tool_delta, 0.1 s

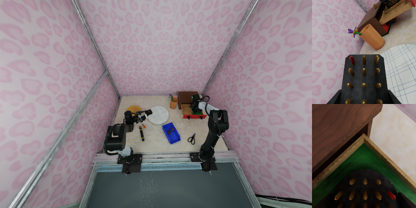R 445 797 602, 40 82 41, 71 1 -70, 76. L -95 717 484, 81 13 58, 34 69 -64, 48. Camera 887, 0 77 64, 100 1 0

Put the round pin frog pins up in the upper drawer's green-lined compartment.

R499503498499500501515 L503506506493498473488
